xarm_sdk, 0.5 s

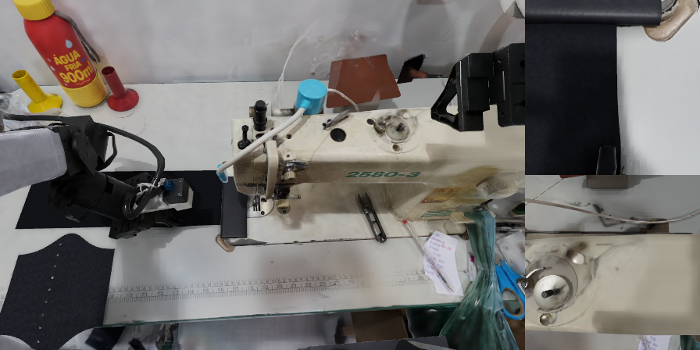R 269 -259 307, 47 -2 -88, 0 -100 2, 92. L 271 139 17, -4 -57 -82, -100 3 3, 9. Camera 65 0 552, 48 -6 -88, -6 -100 4
right.set_servo_cartesian([269.0, -259.3, 306.9, 178.7, -28.3, 0.4])
right.set_gripper_position(850)
left.set_servo_cartesian([270.9, 139.4, 17.1, 177.8, -34.6, -90.7])
left.set_gripper_position(85)

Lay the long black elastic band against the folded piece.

right.set_servo_cartesian([269.1, -259.3, 307.1, 178.7, -28.3, 0.4])
left.set_servo_cartesian([272.6, 139.5, 20.8, 178.8, -34.6, -91.1])
left.set_gripper_position(0)
